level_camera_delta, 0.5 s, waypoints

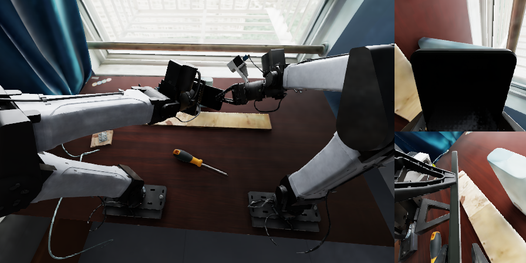R 65 412 399, -92 37 15, 36 61 71, 25. L -9 412 416, 36 58 73, 26 -81 52, 73. Camera 568, -3 84 53, 100 4 0

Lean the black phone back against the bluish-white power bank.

R498495502504499498475 L500500500500500500459
